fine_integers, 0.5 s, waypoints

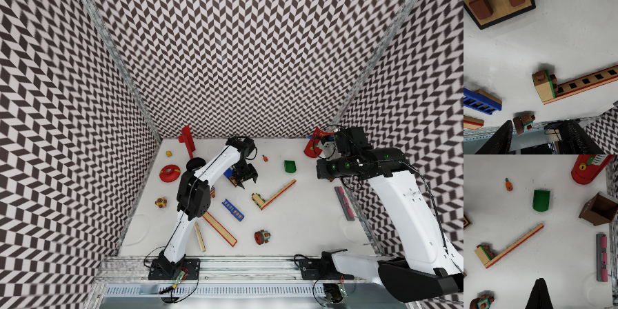R 292 -270 283, 47 1 -88, 5 -100 1, 0. L 326 -10 113, -23 -34 -91, 39 -89 23, 57. Camera -44 66 797, 63 1 -78, 0 -100 -1
29244,-27018,28267,30448,877,7644,0,32639,-959,11305,27610,5209,-4289,5747

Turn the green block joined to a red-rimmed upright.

29260,-27006,28271,30452,882,7649,0,30703,-3635,7867,27436,8163,-6765,5794
